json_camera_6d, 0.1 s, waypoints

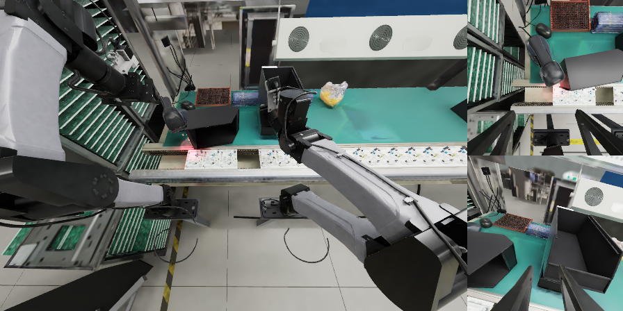R 131 -191 505, -10 -68 73, 96 -25 -10, 40. L -294 -175 425, 3 6 100, 100 -2 -2, 92. Camera 565, -2 -52 -85
{"right": {"position": [0.131, -0.191, 0.505], "rotation": [-0.252, -0.693, -0.675, 0.963, -0.250, -0.103], "gripper": 0.040}, "left": {"position": [-0.294, -0.175, 0.425], "rotation": [-0.022, -0.998, 0.065, 0.999, -0.023, -0.024], "gripper": 0.092}}

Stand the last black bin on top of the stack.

{"right": {"position": [0.118, -0.191, 0.482], "rotation": [-0.364, -0.540, -0.759, 0.914, -0.363, -0.180], "gripper": 0.040}, "left": {"position": [-0.294, -0.175, 0.425], "rotation": [-0.022, -0.998, 0.064, 0.999, -0.023, -0.024], "gripper": 0.092}}
